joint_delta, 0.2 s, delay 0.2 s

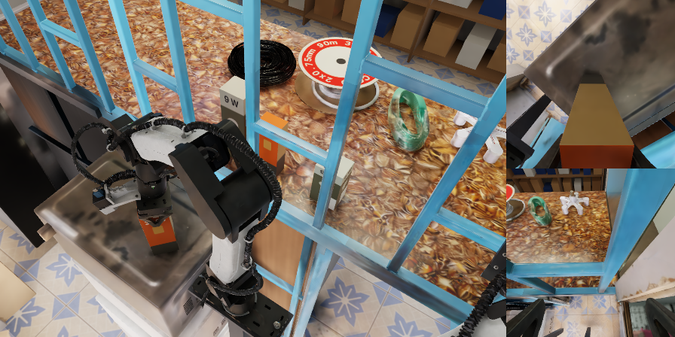R joints -42 39 65 -67 -33 -26, 188 -218 325, 83 -2 -55, -2 -100 0, 94. L joints 77 84 55 -57 -7 -63, 34 422 97, -11 10 -99, 64 77 0, 49. Camera -231 -22 828, 52 36 -78, 57 -82 0

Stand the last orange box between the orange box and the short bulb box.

L496493498502487499484
